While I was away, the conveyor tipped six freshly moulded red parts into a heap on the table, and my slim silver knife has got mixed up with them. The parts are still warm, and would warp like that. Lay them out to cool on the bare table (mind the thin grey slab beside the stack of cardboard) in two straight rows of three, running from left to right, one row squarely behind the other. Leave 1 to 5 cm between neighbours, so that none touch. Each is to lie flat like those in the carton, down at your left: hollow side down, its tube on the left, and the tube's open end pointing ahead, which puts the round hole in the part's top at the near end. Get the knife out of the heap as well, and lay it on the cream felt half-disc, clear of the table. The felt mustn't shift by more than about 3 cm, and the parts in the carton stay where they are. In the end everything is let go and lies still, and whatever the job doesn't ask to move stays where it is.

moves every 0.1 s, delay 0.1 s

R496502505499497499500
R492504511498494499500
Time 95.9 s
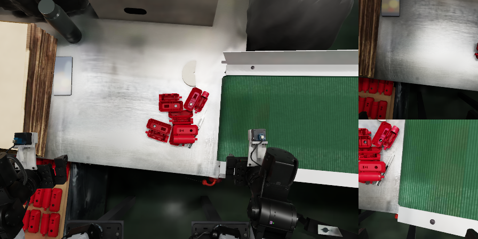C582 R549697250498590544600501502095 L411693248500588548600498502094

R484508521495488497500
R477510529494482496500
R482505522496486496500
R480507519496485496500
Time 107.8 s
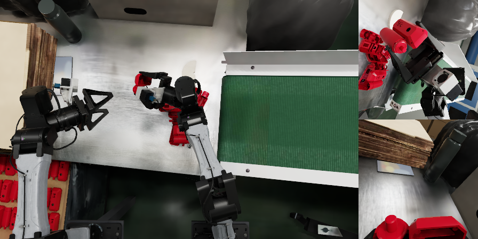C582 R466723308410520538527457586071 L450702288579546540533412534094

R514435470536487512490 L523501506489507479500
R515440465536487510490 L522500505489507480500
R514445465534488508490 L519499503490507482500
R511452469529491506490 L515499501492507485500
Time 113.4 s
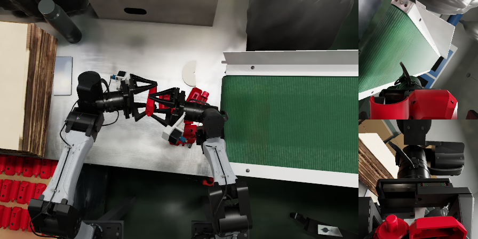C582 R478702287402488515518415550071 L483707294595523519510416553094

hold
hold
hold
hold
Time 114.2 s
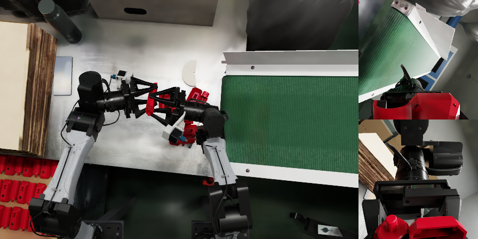C582 R478702287402488515518416551070 L484708295595523520510415552070

R499500498 L500498499500501499492
R499501498 L500498499500501499492
R499500498 L500498499
R499501498 L500498499
R499500498 L500498499
L500498498
R499501499501500500525 L500498498
R500501499500500500525 L501498498
R500501499500500500517 L501498498
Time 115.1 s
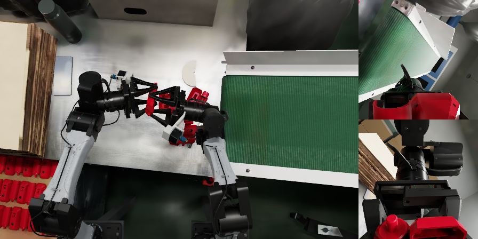C582 R478701287402488515518415550085 L484708295595523520510415553070

L500498499
L500498499
L500498499
hold
hold
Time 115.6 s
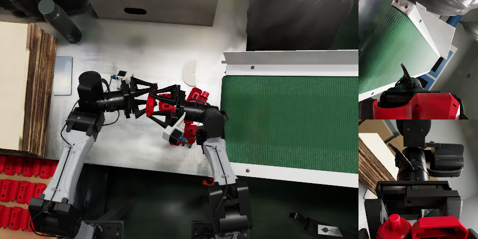C582 R478702286402488514517415550094 L484708295595523519510416553070

R508500501
R515500500
R525501498 L491501502502498502490
R534502495 L482503505504496504490
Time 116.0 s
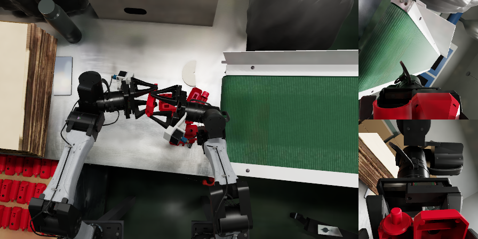C582 R481702287402488516518415550094 L484707294596522518510415553070

R530503493 L476512512508493510490
R523504492 L470519519512490514490
R510504492499496499500 L468526524515488519490
R504502493499496499500 L467531527517488522490
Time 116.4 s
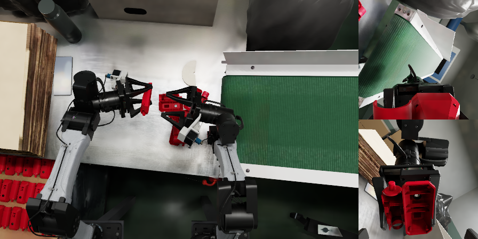C582 R490703286402487517519415549094 L477711297593527524514412546070

R501502495 L465535527516488525490
R501502497 L463538528516489527490
R501503499 L460541527514490529490
R502503500 L458541525514491530490
